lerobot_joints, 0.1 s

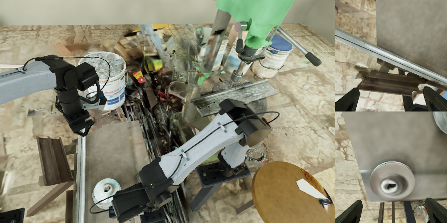R joints 103 106 72 -55 0 15, -76 -77 53, 0 1 -100, 100 -4 0, 89. L joints -50 115 102 -79 0 15, 243 110 131, -2 1 -100, -91 -42 1, 92. Camera -229 -3 739, 59 -27 -76, -28 -95 13
{"right_j1.pos": 103.1, "right_j2.pos": 106.0, "right_j3.pos": 71.9, "right_j4.pos": -55.5, "right_j5.pos": -0.1, "right_j6.pos": 15.3, "right_grip.pos": 96, "left_j1.pos": -50.0, "left_j2.pos": 115.1, "left_j3.pos": 102.3, "left_j4.pos": -78.5, "left_j5.pos": 0.2, "left_j6.pos": 15.5, "left_grip.pos": 99}

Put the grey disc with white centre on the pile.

{"right_j1.pos": 103.1, "right_j2.pos": 106.8, "right_j3.pos": 72.2, "right_j4.pos": -54.6, "right_j5.pos": -0.1, "right_j6.pos": 15.3, "right_grip.pos": 95, "left_j1.pos": -50.0, "left_j2.pos": 115.1, "left_j3.pos": 102.3, "left_j4.pos": -78.5, "left_j5.pos": 0.2, "left_j6.pos": 15.5, "left_grip.pos": 100}
